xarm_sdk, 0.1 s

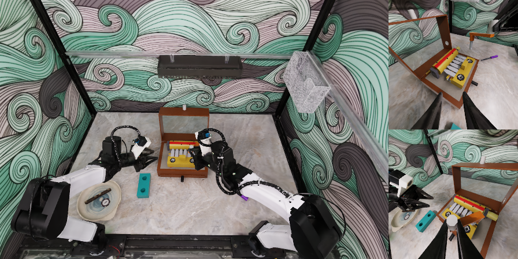R 308 -48 223, 68 65 -34, 61 -76 -23, 15. L 326 123 153, 46 -80 -39, -86 -51 1, 38. Camera -172 -52 900, 66 0 -75, 0 -100 1
right.set_servo_cartesian([307.7, -48.4, 223.0, -146.5, -65.7, 7.5])
right.set_gripper_position(135)
left.set_servo_cartesian([326.5, 123.1, 153.3, 178.1, -67.1, -57.9])
left.set_gripper_position(339)

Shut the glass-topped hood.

right.set_servo_cartesian([308.9, -72.6, 229.3, -136.5, -61.7, -2.8])
right.set_gripper_position(0)
left.set_servo_cartesian([365.9, 107.5, 179.2, 174.6, -64.7, -45.8])
left.set_gripper_position(341)
